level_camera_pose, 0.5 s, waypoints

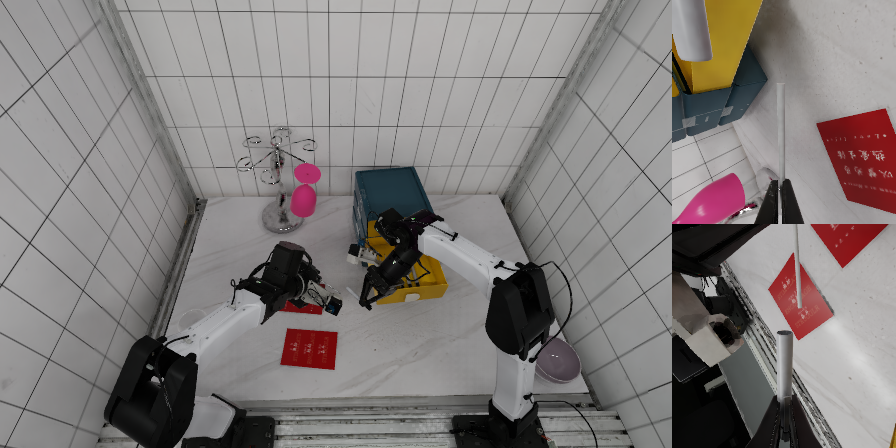R 74 735 379, -58 71 -40, 52 70 49, 9. L -45 762 453, 44 71 56, -42 71 -57, 2. Camera 906, 0 77 64, 100 -1 0
R518684345442571460552570549009 L489691363544571556458571443002

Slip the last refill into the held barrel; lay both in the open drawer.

R518684345442571460552570549000 L490684364548563561461578451000
